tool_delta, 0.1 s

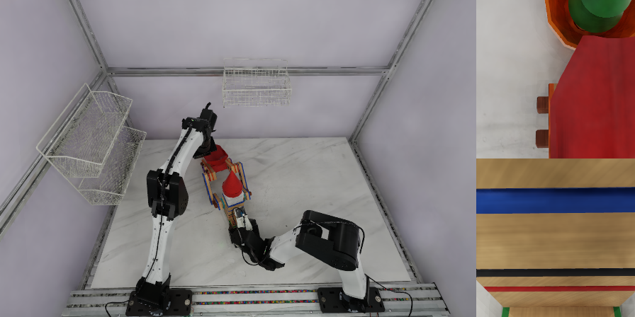R 5 865 396, -33 50 80, 92 0 38, 63. L -148 739 651, -13 93 35, 92 -1 38, 3. Camera 878, 0 76 65, 100 0 0

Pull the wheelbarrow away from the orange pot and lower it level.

R495500491500500500459 L490502497501500500497
